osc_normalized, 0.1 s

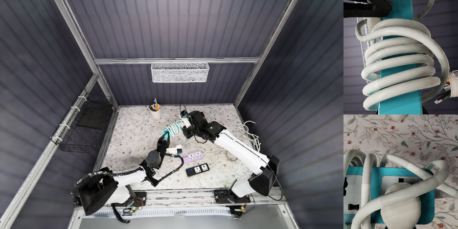R 328 -37 254, 55 36 -76, 56 -83 1, 14. L 301 72 239, 94 -33 8, 13 12 -98, 30. Camera -86 49 912, 63 -1 -78, -2 -100 -1

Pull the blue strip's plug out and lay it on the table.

[-0.003, -0.005, 0.026, -0.007, -0.073, -0.011, 1.00, 0.000, -0.002, -0.001, 0.000, 0.000, 0.000, 1.00]
